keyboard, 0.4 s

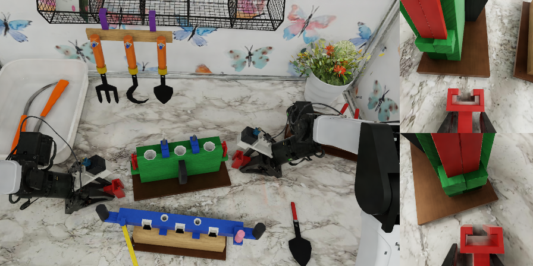R 162 683 409, -73 68 4, 10 6 99, 30. L -182 676 318, 78 59 20, 25 0 -97, 30. Camera 698, 5 80 60, 100 -6 0

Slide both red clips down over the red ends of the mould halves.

R> a2 x1 L> x1
